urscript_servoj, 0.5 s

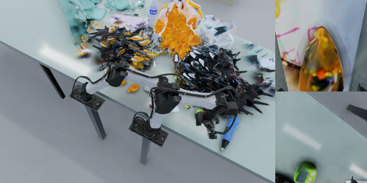R joints -59 94 79 -75 0 86, 150 -480 134, 0 1 -100, -58 82 1, 65. L joints -68 139 118 -69 1 -11, 178 -203 25, 0 -1 -100, -84 -55 0, 78. Camera -410 -376 1157, 46 26 -85, 50 -87 1
servoj([-1.0377, 1.6474, 1.3706, -1.3083, 0.0054, 1.4952]) # right
rq_move(75) # right
servoj([-1.1789, 2.4175, 2.0547, -1.2103, 0.0097, -0.1884]) # left
rq_move(39) # left

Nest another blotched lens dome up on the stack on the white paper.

rq_move(72) # right
servoj([-1.1462, 2.2778, 2.0891, -1.3545, 0.0214, -0.1482]) # left
rq_move(81) # left
